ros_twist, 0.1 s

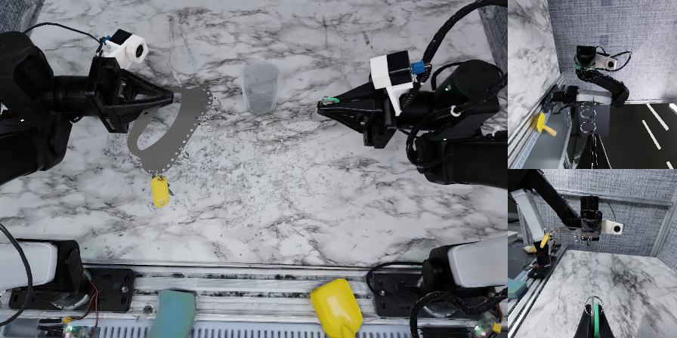R 225 -105 227, 2 100 2, 100 -2 9, 5. L 221 130 250, -1 -100 1, -4 1 100, 2. Camera -136 -7 707, 47 1 -88, 2 -100 -1

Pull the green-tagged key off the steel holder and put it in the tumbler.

right_twist: {linear: {x: 0.000, y: 0.000, z: 0.000}, angular: {x: -0.01, y: -0.01, z: -0.02}}
right_gripper: {position: 0.000}
left_twist: {linear: {x: 0.002, y: 0.000, z: -0.003}, angular: {x: 0.00, y: 0.00, z: 0.00}}
left_gripper: {position: 0.000}
